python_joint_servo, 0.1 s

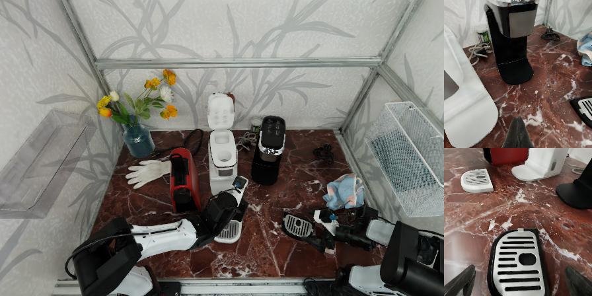R joints -29 79 21 -31 -63 -94, 204 -246 54, 42 78 -46, 89 -45 6, 96. L joints -53 84 37 22 -19 -8, 283 -2 149, 76 -52 -39, -57 -82 -1, 0. Camera -108 63 861, 65 1 -76, 0 -100 -1
right.servo_j([-0.500, 1.384, 0.361, -0.542, -1.094, -1.638])
right.gripper.move(0.096)
left.servo_j([-0.933, 1.462, 0.646, 0.391, -0.332, -0.137])
left.gripper.move(0.000)

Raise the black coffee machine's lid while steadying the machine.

right.servo_j([-0.501, 1.386, 0.377, -0.568, -1.130, -1.641])
right.gripper.move(0.097)
